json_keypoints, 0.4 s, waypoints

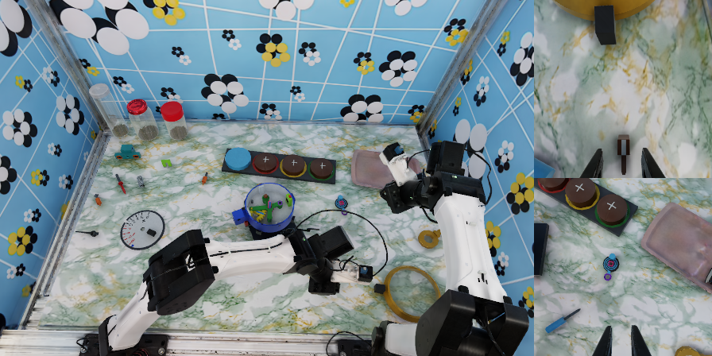R 341 -325 193, 51 24 -82, 42 -91 0, 15. L 160 -208 36, -7 -50 -86, -99 16 -1, 31. Camera -93 -31 884, 56 1 -83, 2 -100 1
{"right": {"points": [279.9, -353.8, 292.1, 333.9, -308.9, 193.3, 348.8, -340.9, 193.2]}, "left": {"points": [169.3, -147.4, 139.7, 135.3, -203.5, 36.1, 185.5, -211.6, 36.5]}}

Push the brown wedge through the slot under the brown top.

{"right": {"points": [278.6, -353.6, 291.7, 333.3, -309.1, 193.0, 347.8, -340.4, 193.0]}, "left": {"points": [168.8, -151.5, 122.4, 134.7, -205.7, 17.6, 185.8, -213.9, 18.0]}}
